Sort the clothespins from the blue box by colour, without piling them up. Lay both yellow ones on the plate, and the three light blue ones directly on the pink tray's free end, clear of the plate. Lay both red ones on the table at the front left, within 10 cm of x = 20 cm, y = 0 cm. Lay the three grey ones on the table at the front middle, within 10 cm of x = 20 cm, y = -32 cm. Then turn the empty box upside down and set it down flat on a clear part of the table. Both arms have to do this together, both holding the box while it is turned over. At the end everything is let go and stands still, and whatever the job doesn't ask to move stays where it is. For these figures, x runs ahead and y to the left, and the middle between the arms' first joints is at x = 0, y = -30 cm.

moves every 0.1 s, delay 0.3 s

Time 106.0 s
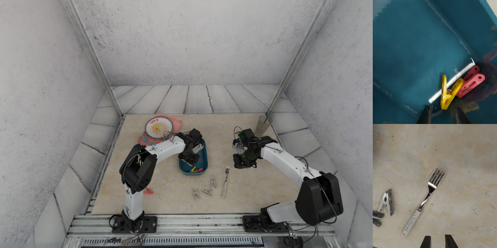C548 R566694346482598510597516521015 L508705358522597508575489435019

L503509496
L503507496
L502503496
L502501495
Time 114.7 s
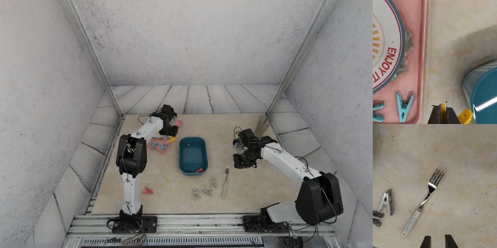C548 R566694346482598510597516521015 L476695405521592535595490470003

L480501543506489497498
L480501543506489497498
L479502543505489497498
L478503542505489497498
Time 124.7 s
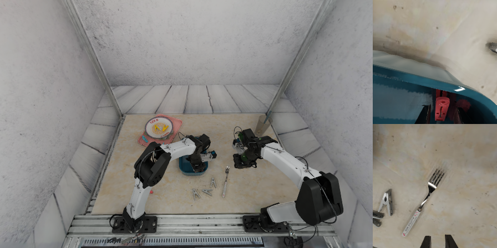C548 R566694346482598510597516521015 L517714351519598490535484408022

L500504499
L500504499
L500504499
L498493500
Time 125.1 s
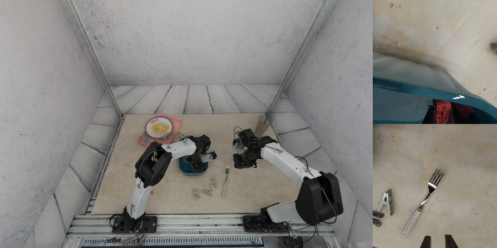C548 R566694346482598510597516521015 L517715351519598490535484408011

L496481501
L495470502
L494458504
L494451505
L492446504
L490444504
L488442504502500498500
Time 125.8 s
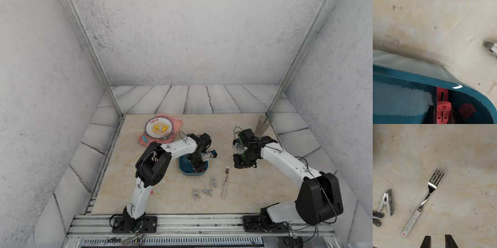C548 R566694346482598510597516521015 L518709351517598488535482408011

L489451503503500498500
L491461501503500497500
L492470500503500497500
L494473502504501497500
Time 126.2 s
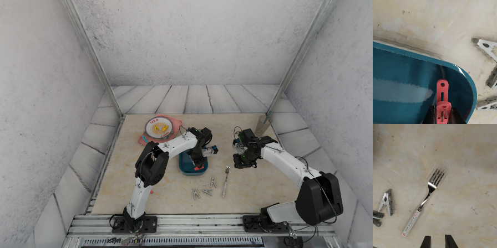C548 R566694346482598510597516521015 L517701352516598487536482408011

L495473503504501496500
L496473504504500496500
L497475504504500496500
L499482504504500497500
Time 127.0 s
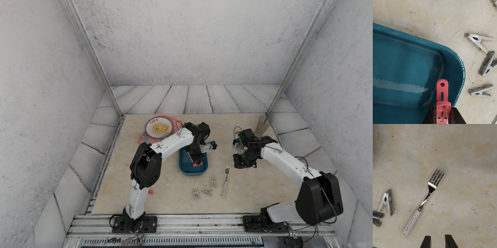C548 R566694346482598510597516521015 L515693352519598490535484408011

L500503500
L500503500
L500503500
L500503500
L500503500
L500503500
L500503500
R488500507502502501515 L487503498499496500500
R476500515505504502515 L474504496499493500500
R466500522508506502509 L461502495499489500500
R461500529510508503500 L458494498502487498500
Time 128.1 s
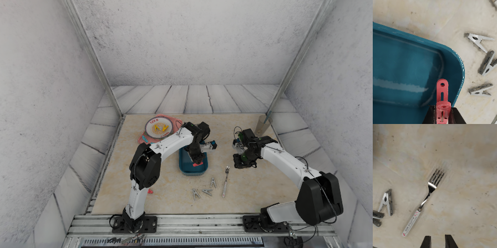C548 R565694346482598511597516520025 L513694351518598489536483408011

R461497534511511503500 L460490500504486497500
R461496537512512504500 L461492499504486497500
R460496537513512504500 L460495499503486498500
R460498537513512504500 L459498499502485499500
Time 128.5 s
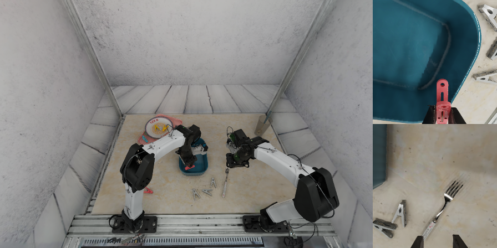C548 R554695350480597516597517518029 L500695349517598489545482412011

R460500537513512504500 L459498498502485499500
R460500538513512504500 L459498498502486499500
R461501537513512504500 L459498497502486499500
R461502536513511504500 L459498497502486499500
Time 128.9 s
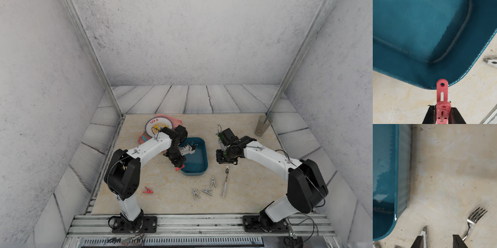C548 R542696358480594526598518512029 L487695348519598493557483420011

R473500528511509503500 L458499496502487499500
R485497521509507503500 L458499495502488499500
R494494515506505502500 L458499495502488499500
R497494512505504502500 L460500495502489499500
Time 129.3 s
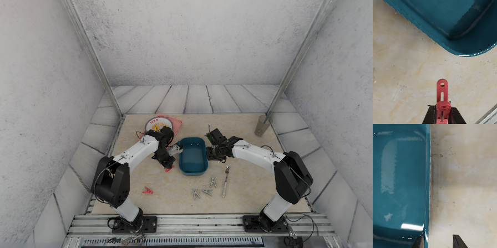C548 R531699365480591535598519506029 L473695346520598496569483430011

R497495510504502501500 L473500496501493499500
R497496509504502501500 L477500495501495500500
R497496508503501500500 L479500495501495500500
R498498506 L476500494501494500500
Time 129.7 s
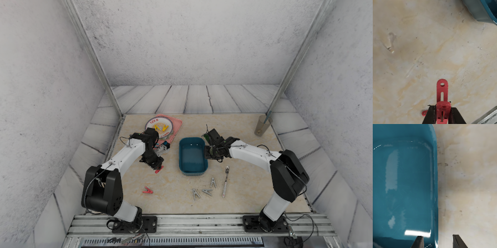C548 R530698367480590539598520503029 L459695345521598500579484440011

R499500503 L480500495501495500500
R500502500 L484500495501497500500
R500503499 L487501495500498499500
R500502498 L488500495500498499500
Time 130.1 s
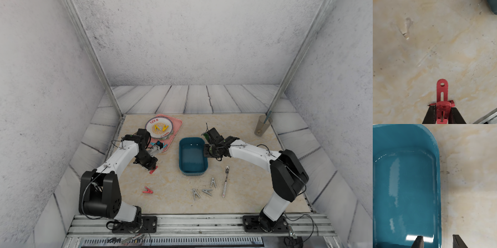C548 R529697369480589542598520503029 L453695345521598503582484445011

R500502498 L490500495500498499500
L492500494500498499500
L492500494
L491500494500498499500
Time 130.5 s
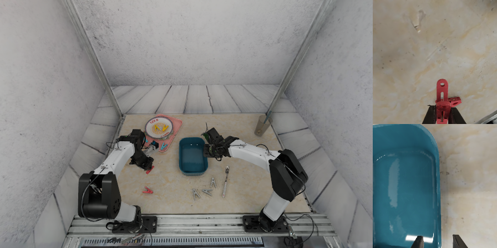C548 R529698369481589542598520503029 L449695345520598504584485447011

L494500494
L497499494
L500499494
L500499495
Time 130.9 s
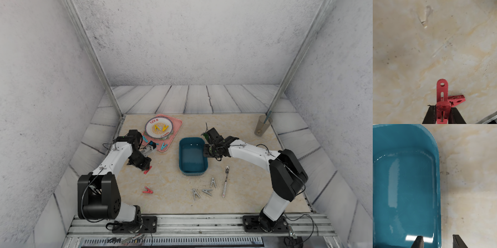C548 R529698369481589541598520503029 L446695344520598504585485449011

L500500495
L500500495
L500500495
L501499497
hold
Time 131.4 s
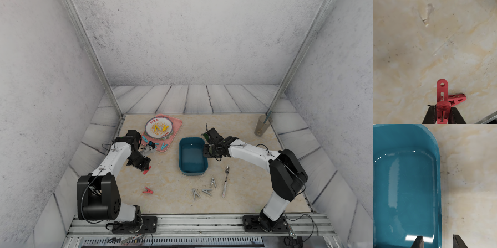C548 R529698369481589541598520503029 L446695343520598504585485449011

hold
hold
hold
hold
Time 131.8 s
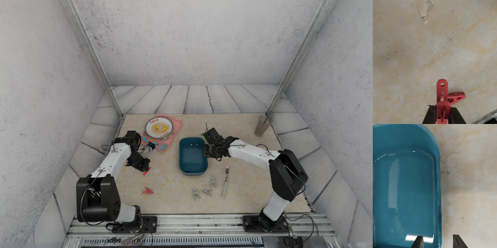C548 R529698369481589541598520503029 L446695343521598504585484449011

hold
hold
R499510502 L500513500
R497518504 L500525500
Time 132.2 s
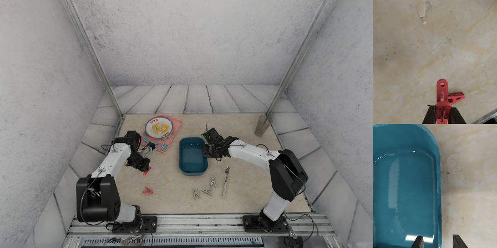C548 R529698369481589541598520503029 L446695343521598504585484449011

R494526508500499501500 L500535501
R492530513 L500538507
R490528516 L499538511
R489524518502499502500 L499538512503499501500
R491513514503499503500 L499530513504499501500
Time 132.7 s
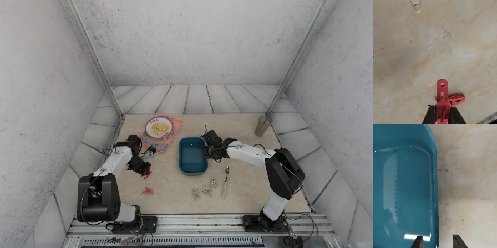C548 R529705369482590539598518503029 L447704339521598500585482450011

R493505510503499502500 L499523513504499501500
R495498508503499503500 L499514512504499501500
R496498507502499502500 L499510510
R498499506 L499507507
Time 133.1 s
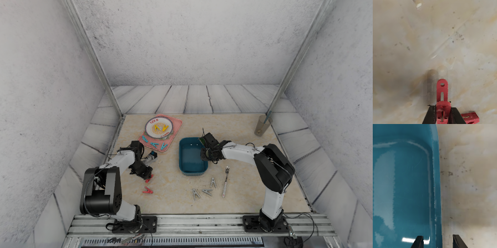C548 R527711372482590540598519503029 L447714340521598501585482450011

R498499505 L499506505
R498499504501499501471 L499506503499500500512
R499500504501499501471 L499505502499500500512
R500500503500500500488 L499505502499499500508
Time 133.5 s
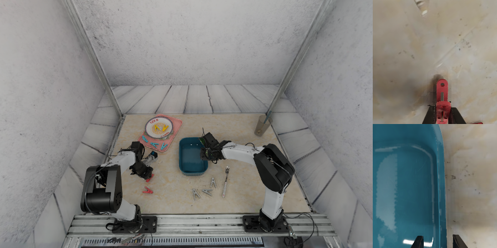C548 R526711372481589541598520503029 L447715342521598504585484449011

R500500502 L499503502
L500503502
L500502502
R501487502 L500487501
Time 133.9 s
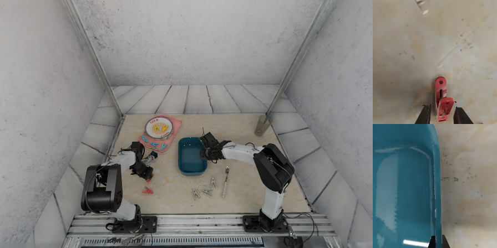C548 R526711373480589541598520504003 L446716342521598503585483450022

R502475501 L500472501
R506463502 L500461502505503500500
R508454503502500502498 L499454503509505500500
R513448505503500505497 L500457499514510499500
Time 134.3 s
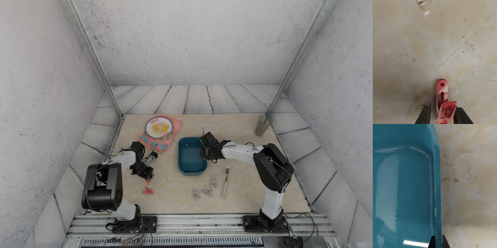C548 R526710373481590540598519504003 L446715342521598502585482450022

R516444505503500508498 L500461497517514499500
R518444507503500510498 L501465498520516498500
R519447507503500511498 L503467499521518498500
R520451505502499511498 L507473501521519498540
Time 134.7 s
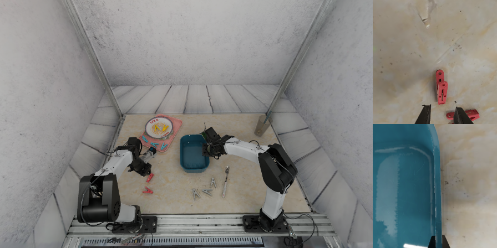C548 R532700376481590539598520502003 L446701344522596516581491442022

R520452504502498512498 L510476504521520498540
R518452504503497512498 L514480509522520498540
R516452504504497512498 L516480514524519498533
R506460501504497509498 L520482519526519498524
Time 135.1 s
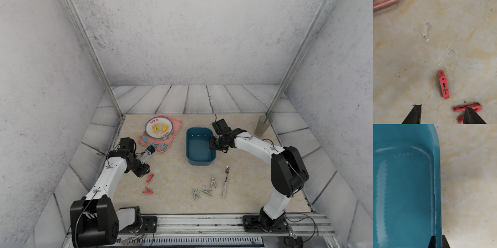C548 R541691380476589539596527498003 L447693344528591531570503429066

R498468497504496507498 L524483523527519498508
R493476495504496506498 L526483526528519498500
R492478494503496505498 L527481528529519498500
R492478496504497505498 L526479530530519498500
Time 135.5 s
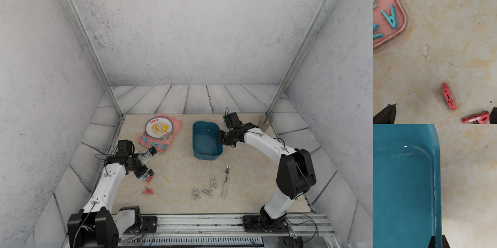C548 R546686382472587540595532497003 L450691347535584542560515421094

R493478496504498505498 L527477530531519497500
R494479498505498504498 L527476530531519497500
R494483499504499503498 L528477529531519497500
R496492500 L528477529531519497500
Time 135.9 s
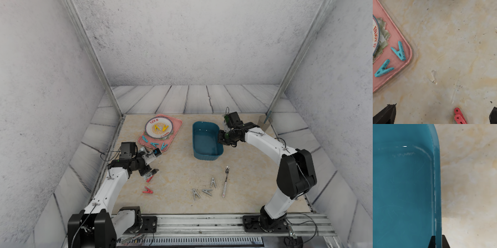C548 R545683381469586540594534499003 L458689354546571554545534417094

R498500501 L529476528531519497500
R500504500 L529474528532519497500
R501504501 L529473527532519497500
R501504501 L529472526533519497500
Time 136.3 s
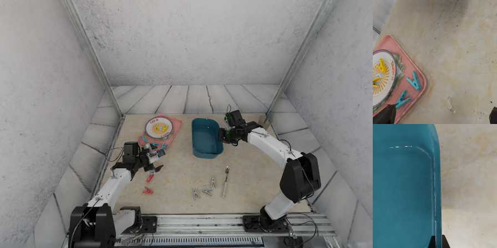C548 R544679381466584542593537502003 L464688360555559559534549420094

R501504501 L528471525533519497500
R501504501 L529471523533519497500
R501503501 L529471520533519497500
R500503501 L531471517534519497500
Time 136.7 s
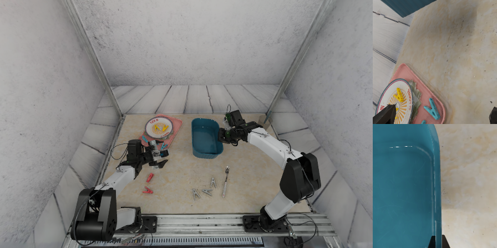C548 R544679381466584542593537502003 L471686368567543561523565428094

R501503501 L531470515534519497500
R500503501 L532470513535519497500
R500503501 L532468512535519497500
R501503501 L533466511536519496500
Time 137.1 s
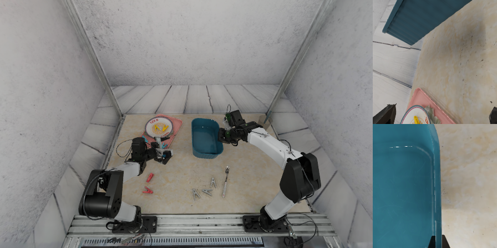C548 R544679381466584542593537502003 L478685373578528556514579441094

R500503501 L533467508536519496500
R500502500 L532470504534517496500
L528473501531515497500
L524475499527513497500
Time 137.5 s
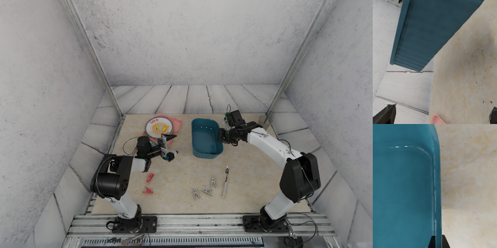C548 R544680381466585542593536501003 L488683377589512545507592462094

L516478499521509497500
L514481499517507498500
L513485499515506498500
L514486500514506498500
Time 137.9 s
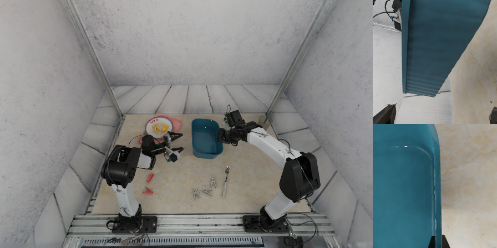C548 R544680381467585542593536501003 L494680378593503536505598479094

L514489500513506498500
L513490499513505498500
L513489499513505498500
L511490500511504499500
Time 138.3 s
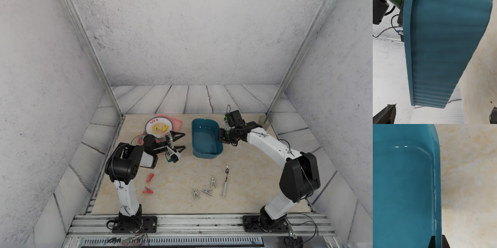C548 R544680381467585542593536501003 L497679378595499530505599488094

L508490501508502499500
L505490501506501499500
L504492501505500499500
L504492501504500499500
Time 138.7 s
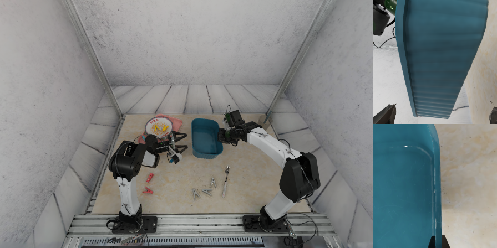C548 R544680381467584542593536501003 L500678377596496526505600495094

L504493501504500499500
L504493502503500499500
L502495502
L501498502
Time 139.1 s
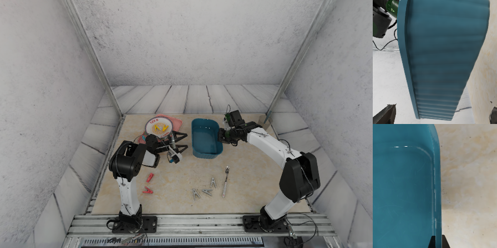C548 R544680381467585542593536501003 L500677377597495525506600496094

L500500501
hold
hold
L512501506501499500500
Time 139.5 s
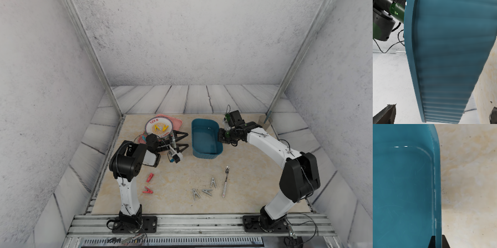C548 R544680381467585542593536501003 L501676377597494525506600499094

L525500511503499500500
L535500513
L537500514
L522503511498497501500
L509504509497496501500
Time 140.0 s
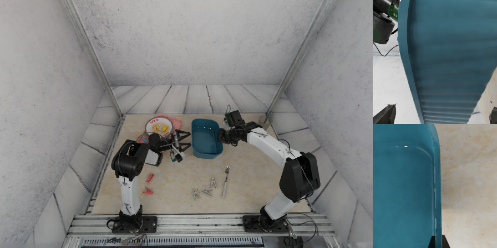C548 R544680381467585542593536501003 L509675379597493522507600503094

L500505507497496501500
L498504506498497501500
L498504504
L498504503
